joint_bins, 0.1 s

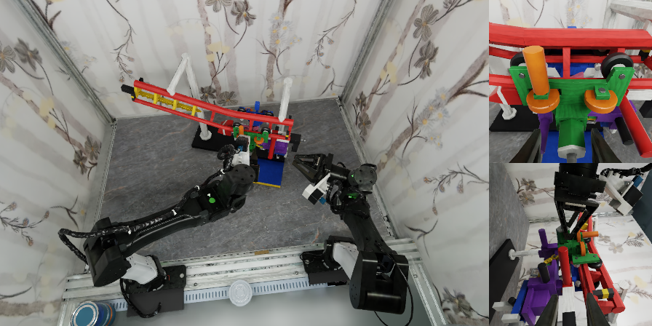R joints -12 55 22 54 -75 -66, 249 -192 294, 44 89 8, 2 -10 99, 25. L joints -65 87 68 -1 -45 -15, 296 -40 303, 92 -31 -23, -32 -95 -1, 46. Camera -129 -4 961, 50 -3 -86, -10 -99 -2

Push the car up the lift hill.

128 128 128 128 128 128 65 128 128 128 128 128 127 121
